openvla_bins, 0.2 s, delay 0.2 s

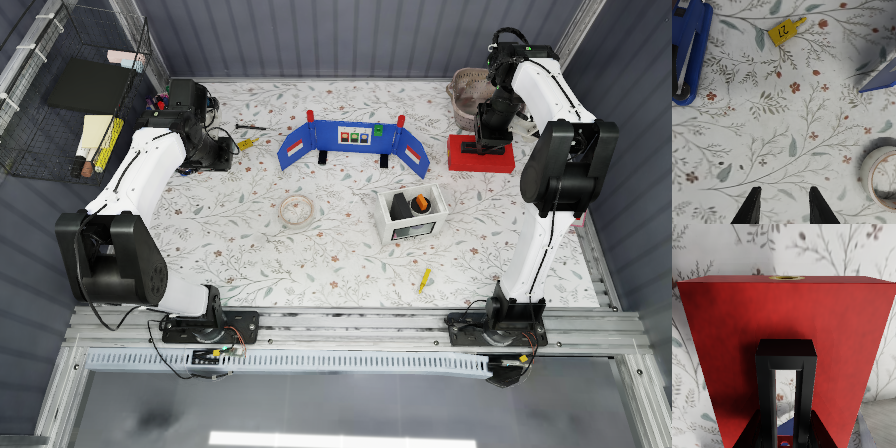R 344 -183 912, 1 44 90, -8 89 -44, 24. L -258 -138 858, 3 6 100, 100 3 -4, 28. Camera 840, -1 -47 -88

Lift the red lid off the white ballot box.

128 128 128 128 128 128 0 128 128 128 128 128 128 78
